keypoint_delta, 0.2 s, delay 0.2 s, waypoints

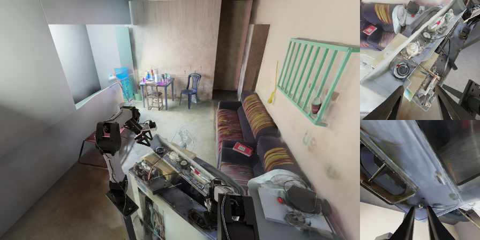R 161 838 441, -1 100 -4, 98 2 21, 24. L -188 634 846, 63 78 -8, -10 -2 -100, 63. Camera 855, 0 49 87, 100 0 0

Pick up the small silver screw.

R500500501523500507477500497 L500500498501501507500499498
